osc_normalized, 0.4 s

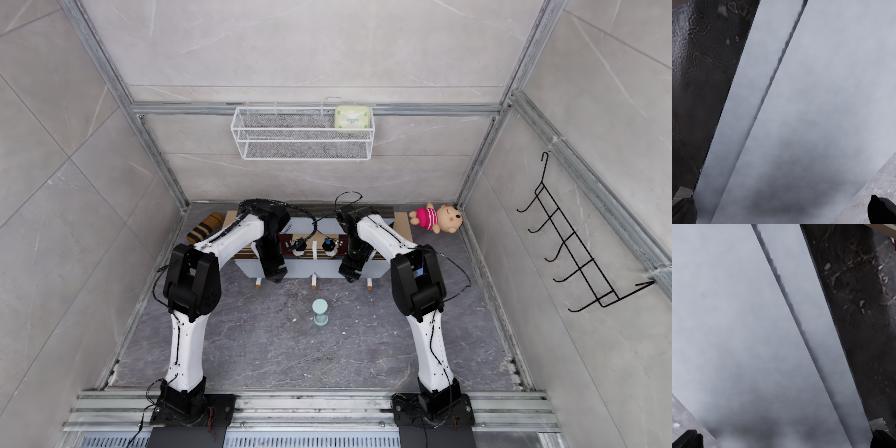R 390 -125 62, 0 -1 -100, 91 -41 0, 89. L 391 146 62, -1 1 -100, -92 -39 1, 89. Camera -125 -53 888, 65 -1 -76, 0 -100 0

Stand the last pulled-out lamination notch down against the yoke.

[0.001, -0.002, 0.006, -0.004, 0.007, -0.001, -0.81, -0.008, 0.003, -0.001, 0.007, 0.009, 0.008, -0.80]
